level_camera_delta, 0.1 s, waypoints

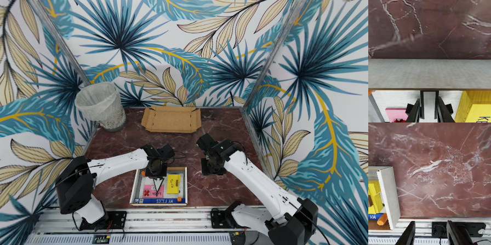R 131 647 219, 0 100 8, 100 0 1, 41. L -128 750 230, 0 100 -2, 100 0 0, 19. Camera 798, 1 78 62, 100 -1 0

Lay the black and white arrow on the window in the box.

R500500500499500500499 L500505500501501500481
